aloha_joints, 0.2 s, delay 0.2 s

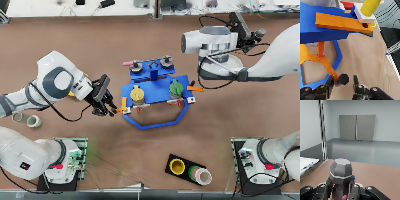R joints 39 9 6 -118 -62 72 136, 464 -417 364, 22 -96 -19, -97 -23 1, 30. L joints -26 -28 -9 -163 -53 122 95, 186 227 204, -35 -52 -78, -94 18 30, 36. Camera -14 30 934, 33 2 -94, 0 -100 -2
[-0.461, -0.489, -0.158, -2.850, -0.931, 2.136, 1.651, 0.42, 0.686, 0.153, 0.102, -2.056, -1.085, 1.261, 2.367, 0.36]

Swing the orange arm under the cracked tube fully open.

[-0.474, -0.494, -0.168, -2.851, -0.934, 2.115, 1.634, 0.42, 0.651, 0.347, 0.069, -1.894, -1.026, 1.268, 2.429, 0.36]
